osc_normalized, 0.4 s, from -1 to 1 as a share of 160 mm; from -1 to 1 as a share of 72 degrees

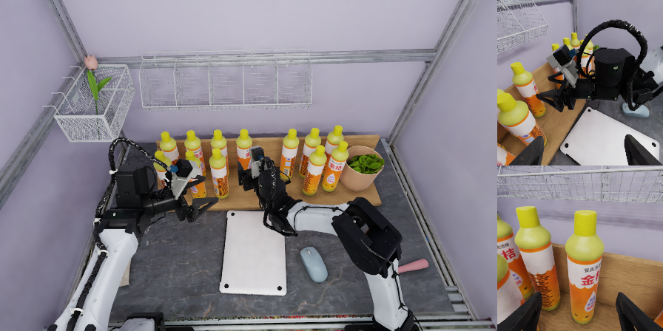R 482 46 189, 94 33 -9, 33 -94 -1, 73. L 301 158 292, 47 -84 -29, -87 -49 1, 76. Camera -118 55 898, 64 -1 -77, -1 -100 0

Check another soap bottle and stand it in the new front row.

[-0.002, -0.001, 0.001, 0.000, 0.001, -0.001, -0.56, 0.000, 0.000, 0.000, 0.000, 0.000, 0.000, -0.64]
